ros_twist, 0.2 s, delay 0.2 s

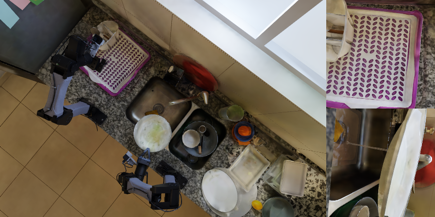R 39 -106 262, 87 32 -38, 36 13 92, 3. L 272 360 458, 49 1 -87, 4 -100 1, 92. Camera 208 -82 1473, 6 4 -100, 62 -79 0

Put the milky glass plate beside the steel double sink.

right_twist: {linear: {x: -0.104, y: -0.004, z: -0.078}, angular: {x: 0.02, y: 0.01, z: 0.45}}
right_gripper: {position: 0.000}
left_twist: {linear: {x: 0.000, y: 0.000, z: 0.000}, angular: {x: 0.00, y: 0.00, z: 0.00}}
left_gripper: {position: 0.092}
